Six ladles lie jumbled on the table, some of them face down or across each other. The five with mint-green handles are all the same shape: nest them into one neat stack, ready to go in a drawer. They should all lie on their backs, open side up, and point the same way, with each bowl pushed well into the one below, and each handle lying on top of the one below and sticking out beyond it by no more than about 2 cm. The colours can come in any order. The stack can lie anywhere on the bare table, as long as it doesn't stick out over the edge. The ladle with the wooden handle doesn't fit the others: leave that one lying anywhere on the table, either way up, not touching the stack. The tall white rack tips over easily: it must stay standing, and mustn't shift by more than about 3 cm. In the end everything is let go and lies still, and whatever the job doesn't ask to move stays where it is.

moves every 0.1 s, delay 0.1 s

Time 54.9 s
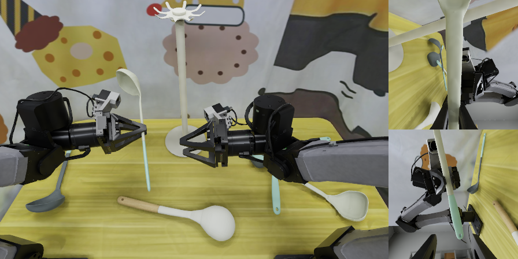C548 R495592318401515502515599506044 L471590330595516525522405476013

R528531497495507472500 L502518470517517518490
R530527498496507471500 L502518468516517519490
R534526496495507470500 L500519469515517519490
R537526494495506469500 L498518472514517520490
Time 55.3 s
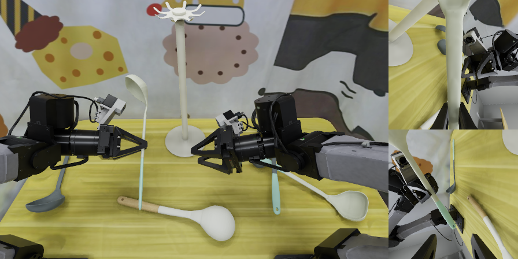C548 R503599318408539509539592499044 L471595323594530516534417457013

R541525492494505468500 L496517476513517521490
R543523490494505468500 L496516477512517521490
R545521488494504468500 L496516478511518521490
R547519487494503468500 L495518480509518522490
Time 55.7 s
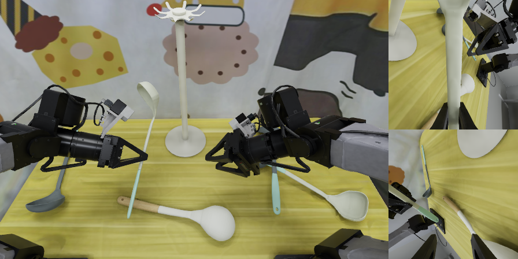C548 R513605317423563512563578492044 L471599318588546509541433438013

R549515487494503468500 L495518484507518522490
R551513487493502468500 L494517486506518522490
R552511487493502468500 L494516488506518522490
R553510486493502468500 L494515489506518522490
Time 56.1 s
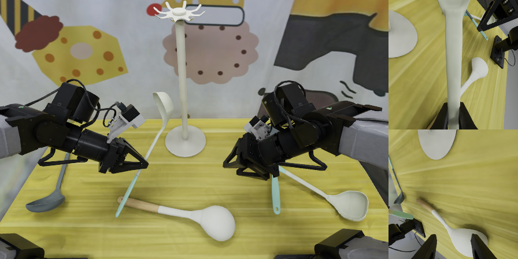C548 R525609316444582512581557486044 L471603316578563502541451423013

R555511485492502468500 L495515491506518522490
R556512485491502467500 L495516492505518523490
R557512486490502467500 L494516494505518523490
R556512486490501467500 L493516495504518523490
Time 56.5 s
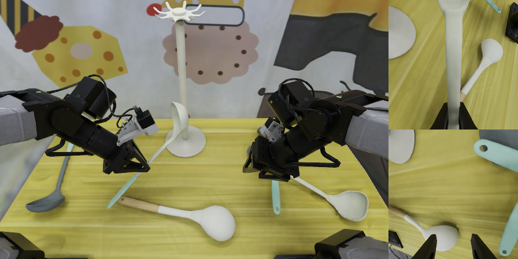C548 R539612314468594510592533481044 L472607316563577497534469411013

R550509486490501472500 L491517496504517523490
R544506487491500475500 L490518497504517523490
R531501489493500482500 L490519497504517524490
R521499491495499488500 L489519497504518524490
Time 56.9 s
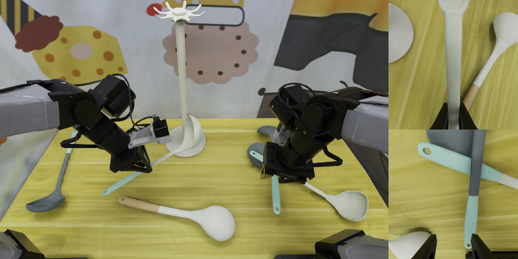C548 R550615312491599505597510477044 L472611318546589497523484404013

R514497493496499492500 L489519498504518524490
R511497493496499494500 L487518498504517524490
R509497493496499494500 L487518499504517524490
R508497493495499495500 L487518500504517524490
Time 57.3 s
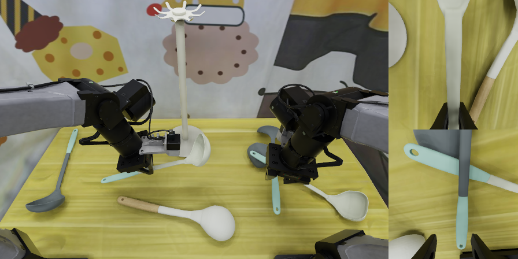C548 R552616312495600505597506477044 L472617319527596499507497400013

R508497493495499495500 L487518500504517524490
R508497492495499495500 L487519500504516523490
R508497493495499495500 L487522498501511519490
R508497493496499495500 L488524497499507514490
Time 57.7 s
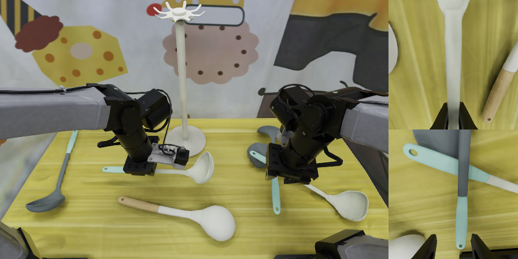C548 R553616312495600505597506477044 L472623321510599504490505401013

R508497493496499495500 L490518497498503510490
R508497493496499495500 L491519495498502507490
R508497493496499495500 L491520492497501506490
R507497493495499495500 L491522489495501507490
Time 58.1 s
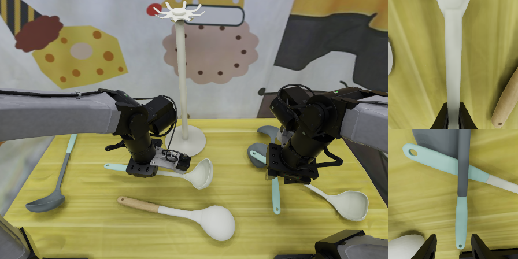C548 R553616312496600505597505477044 L471627323505600507485508401013

R506497494496499496500 L492520490495500506490
R504498495497499497500 L492518490495500506490
R504499495497499498500 L492517490495500506490
R503499496497499498500 L491517489494500506490
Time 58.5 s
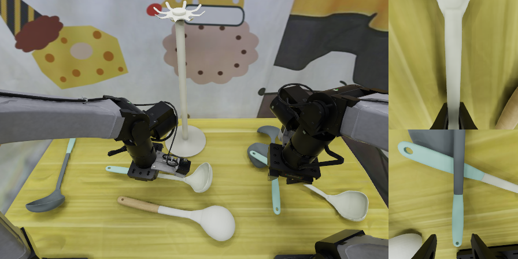C548 R554615311498600503597503477044 L471631323504600508485508402013

R503499496497499498500 L491518488494500506490
R503499497 L490516488494500506490
R503500497 L491513488494499506490
R502500497 L491510488494499506490
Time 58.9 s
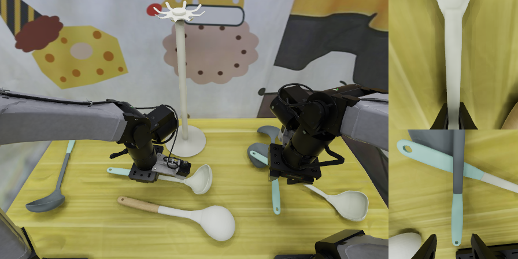C548 R554615311498600503597502478044 L471633323504600508484508402013

R502500497 L490509488494499506490
R502500497 L490509488494499506490
R502499497 L490509488494499506490
R503499497 L490509487494499506490
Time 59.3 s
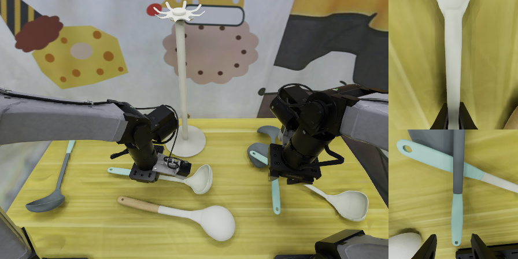C548 R554615311498600503598502478044 L472633323504600508484509402013

R502499497 L490509487494499506490
R502500497 L489509487494499506490
R502500498 L489509487494499506490
R502500498 L489508487494499506490
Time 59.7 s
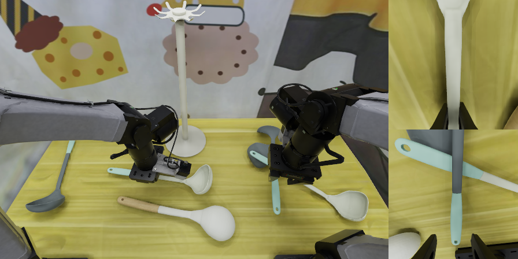C548 R554615311499600502598502478044 L472634323504600508484509402013

R502500498 L490508487494499506490
R502500498 L490508487494499506490
R502500498 L490508487494499506490
R501500498 L490508487494499506490
L490508487494499506490
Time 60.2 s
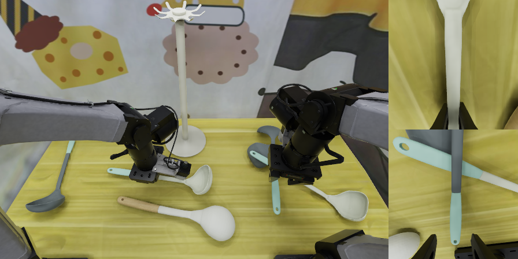C548 R554615311499600501598501478044 L472634323504600508484508402013

L490507489494499506490
L490505490495499505490
L492502492496499504490
L494500494497499503490
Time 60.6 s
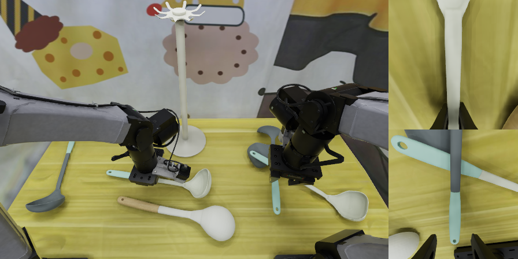C548 R555615310500600501598500478044 L471635322502600505484505402013

L494500494497499503490
L495500495498499503490
L495500495498499502490
L495500495498499502490
L495500495498499502490
L496500496498499502490
L496500496498499502490
R500504500 L496500496498499502540
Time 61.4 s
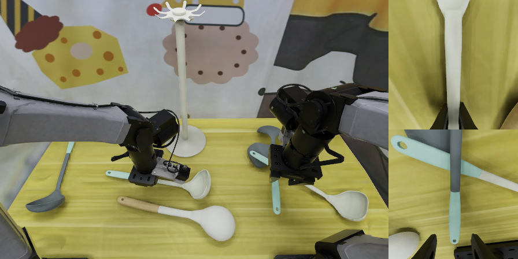C548 R555615310500600501598500478044 L470636321501600505483505401013

R500508501 L496500496498499502540
R500517501 L496500496498499502536
R501526502 L496500496498499502509
R501532502 L497493497
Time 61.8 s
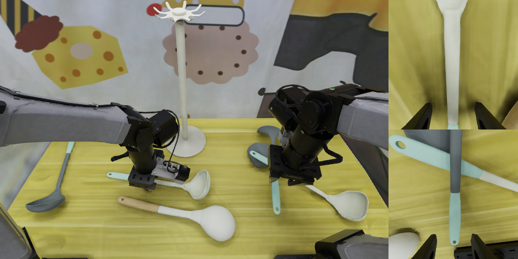C548 R555616310500600500598500478044 L470636321500600504483504401057

R501534504 L498486498
R500528506503501501500 L500472500
R500523507504500501500 L503458503
R500515507504500501500 L500450505503497498500
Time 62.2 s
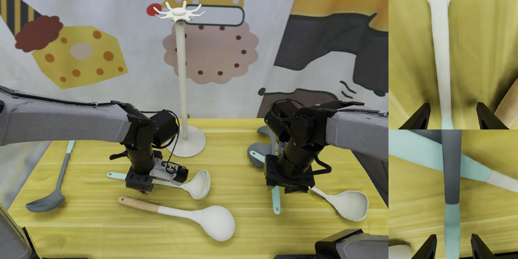C548 R555625309501600498598499478044 L468634319497600501484500401060

R500511505503500501500 L494447504503495497500
R501508503 L479453504504489497500
R501507501 L467460506504483497500
R502507500 L470471506503484497500
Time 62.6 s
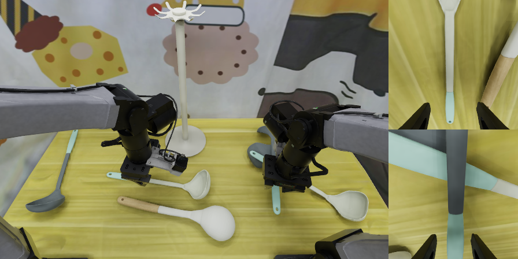C548 R555626311500600500597500478044 L467622320499600502488502401060

R502507499 L466477506503482498500
R502507499 L462481503503481498500
R502507499 L466484502503483498500
R502507499 L463481504505481497500
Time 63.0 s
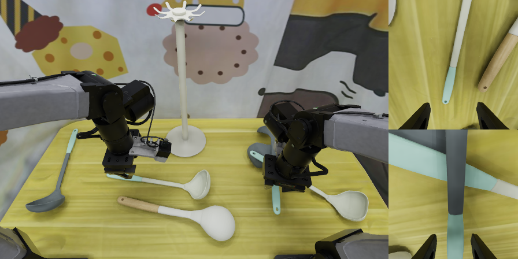C548 R555626311500600500597500478044 L457616322499600504505504400060

R502507499 L462480505505480497500
R501506500 L467484504504482498500
R500503501 L465483504505481498500
R499501501 L463483502505480497500
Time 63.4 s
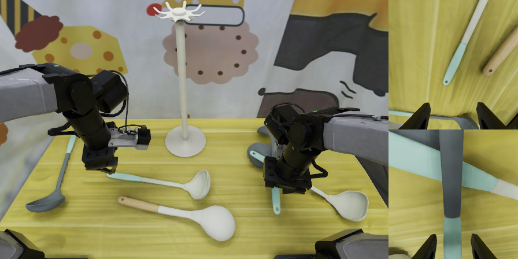C548 R555628311500600500597500478044 L447612323500600507524507403060

L467485502505483498500
L465483502506481497500
L464484501506480497500
L468486501505483498500
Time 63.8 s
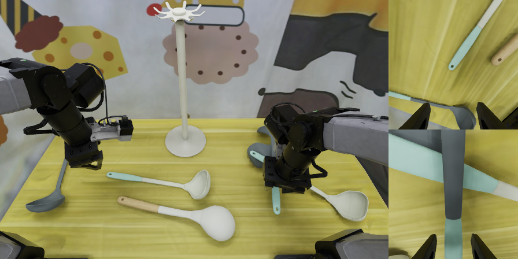C548 R555628311500600501598500478044 L436608324500600510541509409060

L466484501505482498500
L467485501506482498500
L470485502506483498500
L473484501507484498500
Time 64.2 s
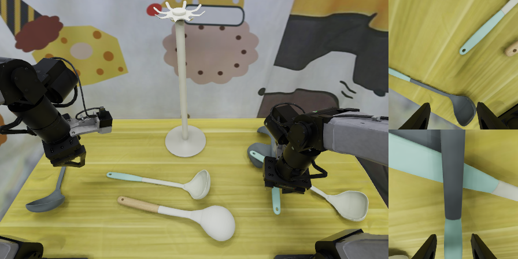C548 R555628311500600501598500478044 L425605324498599512557511419060

L477485501506487498500
L477486502506487498500
L481486503506488498500
L486486504507491498500
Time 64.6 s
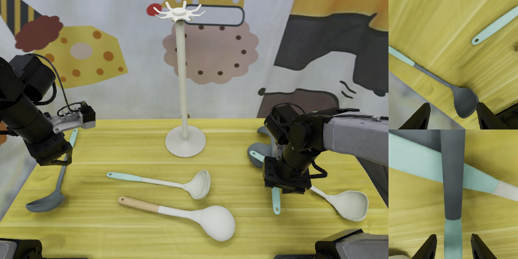C548 R555628311500600501598500478044 L418604324497599513568511428060

L488485504507492498500
L489484504508493498500
L490484505508493498500
L490484505508493498500
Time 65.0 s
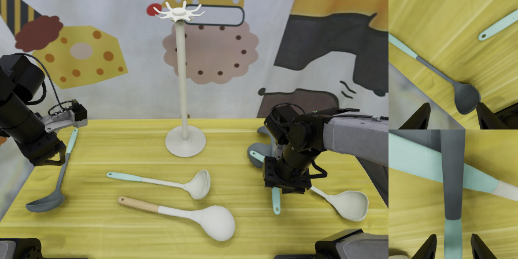C548 R555628311500600501598500478044 L414603323496599513573511432060

L490484506508493498500
L493485506508495498500
L496485507508496498500
L498485507508497498500
